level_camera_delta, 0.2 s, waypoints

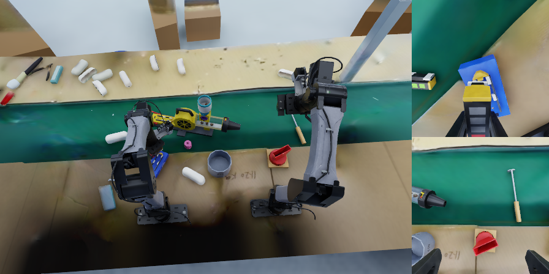R 291 671 489, -4 86 50, 100 1 5, 92. L -232 895 429, 1 100 -1, 75 -2 -66, 22. Camera 982, -2 88 48, 100 2 0

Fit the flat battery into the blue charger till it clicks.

R500500500 L493498472503465502478
